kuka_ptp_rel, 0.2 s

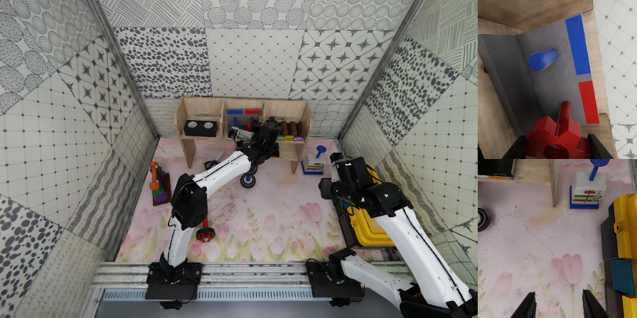R joints 19 54 69 -67 12 15, 238 -255 275, 61 0 -79, 1 -100 1, 42. L joints -45 118 111 -16 -54 -92, 497 6 315, 95 17 -25, 29 -24 93, 54. Camera -122 72 881, 62 -1 -78, 0 -100 1

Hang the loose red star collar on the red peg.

R: GRIP(43.1)
L: PTP_REL {A1 0.31, A2 0.72, A3 0.97, A4 -0.04, A5 0.29, A6 0.15}
L: GRIP(14.0)
